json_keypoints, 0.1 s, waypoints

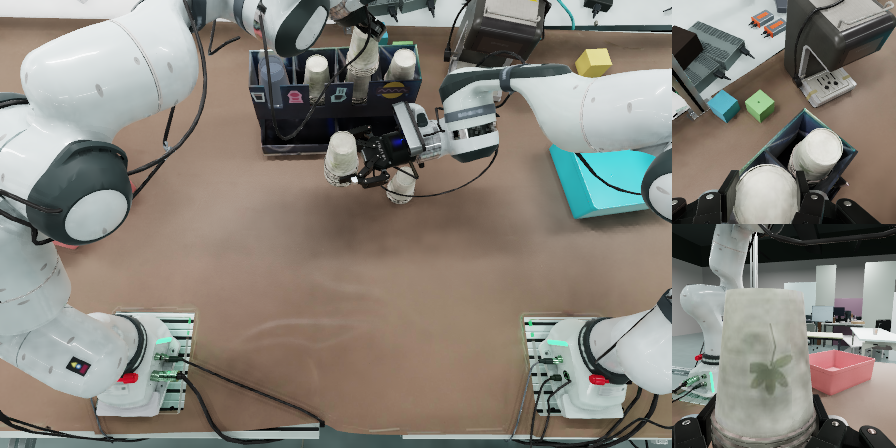R 374 63 241, -29 96 0, 96 29 0, 73. L 639 -1 356, 39 -39 -83, -68 -73 2, 50. Camera -34 79 1033, 32 -2 -95, 0 -100 2
{"right": {"points": [408.4, -51.4, 240.7, 329.0, 50.0, 240.7, 418.4, 77.0, 240.3]}, "left": {"points": [591.5, 45.9, 455.5, 614.6, -27.0, 356.6, 662.9, 24.4, 355.1]}}

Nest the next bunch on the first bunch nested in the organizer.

{"right": {"points": [407.5, -50.9, 241.0, 347.3, 56.3, 240.6, 398.7, 71.7, 240.1]}, "left": {"points": [593.2, 49.9, 453.4, 632.3, -7.2, 354.3, 652.9, 15.0, 354.2]}}
